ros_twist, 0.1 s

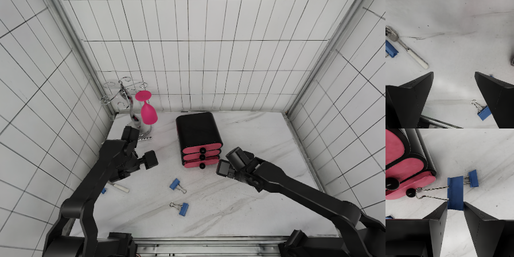R 280 -125 120, 51 6 -86, -22 -96 -19, 21. L 279 292 136, 19 4 -98, 39 -92 4, 67. Camera -41 58 802, 64 0 -77, 0 -100 0

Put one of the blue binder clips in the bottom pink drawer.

right_twist: {linear: {x: 0.104, y: -0.208, z: 0.174}, angular: {x: 0.38, y: -0.26, z: -0.84}}
right_gripper: {position: 0.010}
left_twist: {linear: {x: 0.000, y: 0.000, z: 0.000}, angular: {x: 0.00, y: 0.00, z: 0.00}}
left_gripper: {position: 0.068}
